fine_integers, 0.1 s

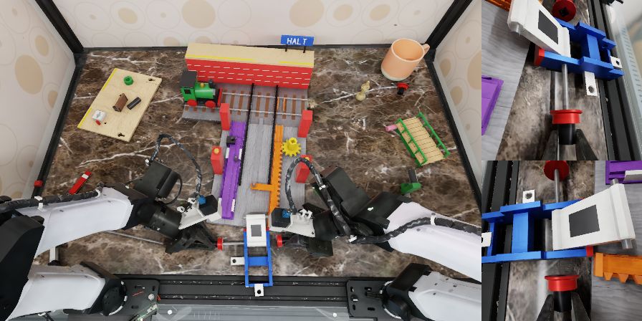R 120 -87 34, -12 60 -79, 99 -2 -17, 16. L 114 97 23, -29 -74 -61, -89 -2 45, 15. Camera -3 5 702, 43 3 -90, 1 -100 -3
11964,-8735,3378,-18589,-17313,-4525,1636,11437,9745,2292,17635,-13979,3215,1547

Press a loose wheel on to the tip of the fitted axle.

11199,-8301,2766,-18208,-17249,-4500,0,11419,9751,2277,17643,-13964,3208,24
